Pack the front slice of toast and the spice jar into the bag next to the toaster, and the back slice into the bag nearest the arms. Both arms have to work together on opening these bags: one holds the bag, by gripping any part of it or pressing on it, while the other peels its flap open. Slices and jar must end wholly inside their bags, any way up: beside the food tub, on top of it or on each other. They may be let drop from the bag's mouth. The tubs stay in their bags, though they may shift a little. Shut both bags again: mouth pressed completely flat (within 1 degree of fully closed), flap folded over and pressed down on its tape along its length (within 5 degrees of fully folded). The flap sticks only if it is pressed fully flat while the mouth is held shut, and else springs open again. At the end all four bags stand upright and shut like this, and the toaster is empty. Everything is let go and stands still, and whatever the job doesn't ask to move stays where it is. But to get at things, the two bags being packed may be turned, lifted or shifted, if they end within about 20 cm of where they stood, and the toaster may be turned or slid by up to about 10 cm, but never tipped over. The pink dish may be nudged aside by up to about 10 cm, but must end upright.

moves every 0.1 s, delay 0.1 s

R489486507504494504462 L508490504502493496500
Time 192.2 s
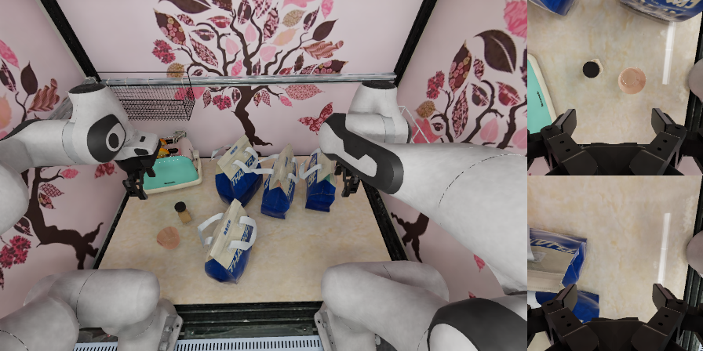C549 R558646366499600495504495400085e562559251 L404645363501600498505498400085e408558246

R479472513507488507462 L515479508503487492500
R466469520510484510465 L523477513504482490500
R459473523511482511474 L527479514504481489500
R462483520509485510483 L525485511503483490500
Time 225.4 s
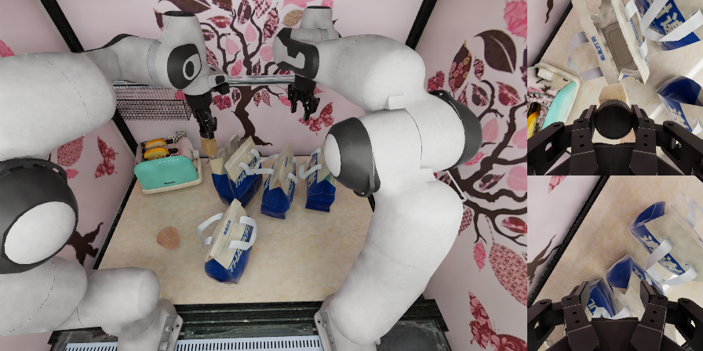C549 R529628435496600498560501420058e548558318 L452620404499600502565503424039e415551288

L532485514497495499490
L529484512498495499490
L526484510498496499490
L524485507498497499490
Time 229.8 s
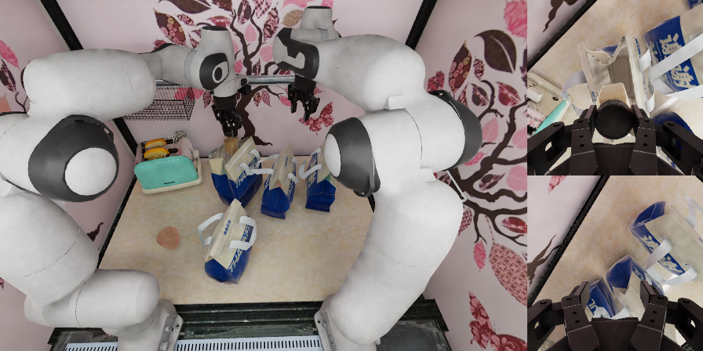C549 R529628435496600498560501420058e548558318 L464635419500600497577498436039e416557312

L500517499503502500490
L500514499503502500490
L499513499503502501490
L499513500503502501490
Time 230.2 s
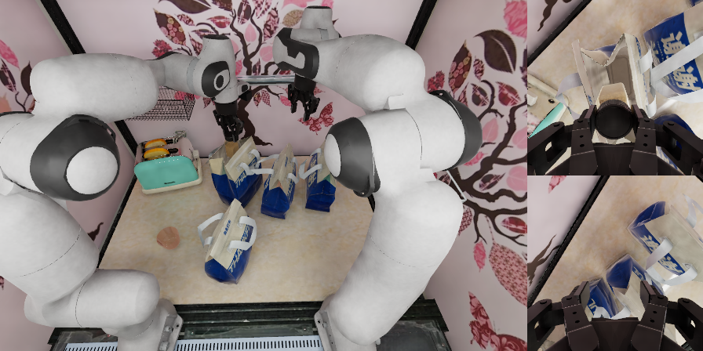C549 R529628435496600498560501420058e548558318 L465640419500600497577498436039e416558313

L500513500503502500490
L500513500503501500490
L499510500503501500490
L499507500503501500490
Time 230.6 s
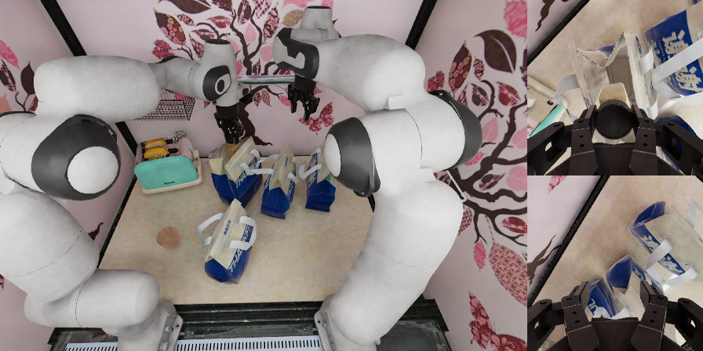C549 R529628435496600498560501420058e548558318 L465643419500600497576498435039e416558313

L499505500503501500490
L499504500503501500490
L499503500503501500490
L498503499
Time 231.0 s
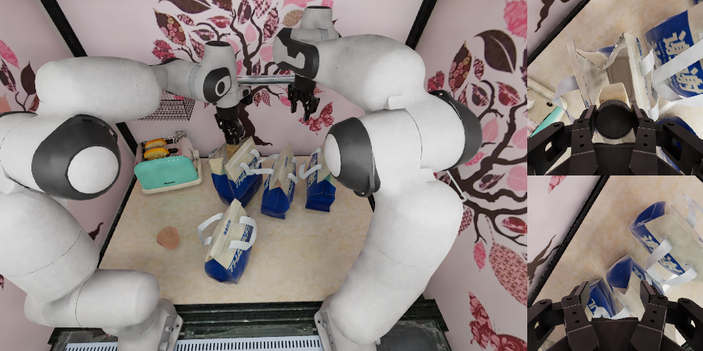C549 R529628435496600498560501420058e548558318 L465644419500600498576499435039e416558313

L498501498
L497499498
L496497498
L496496498
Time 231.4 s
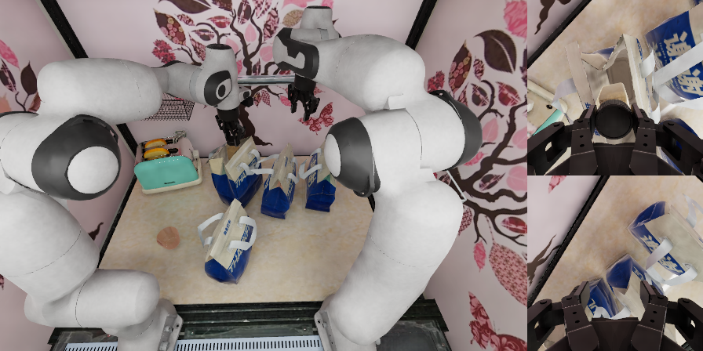C549 R529628435496600498560501420058e548558318 L466645419500600499576499435039e416558313

L496496498
L496497498
L496498499
L497498499
